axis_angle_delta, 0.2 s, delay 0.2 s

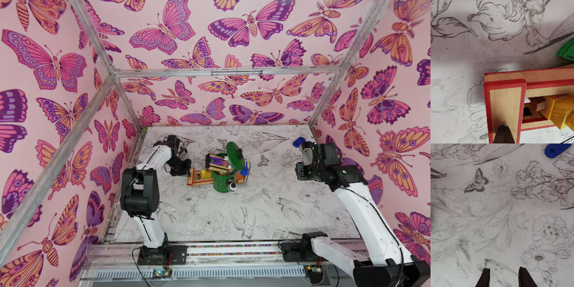R 274 -290 222, 57 -1 -82, 4 -100 3, 26. L 342 208 75, -2 -40 -92, -1 -92 40, 0. Camera -105 73 888, 62 0 -78, -2 -100 -1

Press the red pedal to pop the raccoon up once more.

right position: -0.8 0.4 -0.6; rotation: 0.61 0.15 0.78 3.1; gripper: 2.5
left position: 0.0 -0.8 1.9; rotation: -0.42 -0.72 0.55 0.9
